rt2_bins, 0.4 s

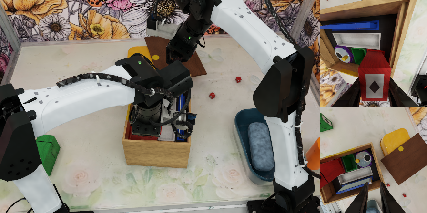R 387 -28 230, 18 38 -91, 91 -42 0, 26. L 201 51 172, 29 2 -96, -95 15 -29, 48. Camera -240 47 813, 61 -4 -79, -6 -100 0

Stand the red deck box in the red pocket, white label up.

0 128 128 128 128 128 128 183 128 128 127 128 129 128 242
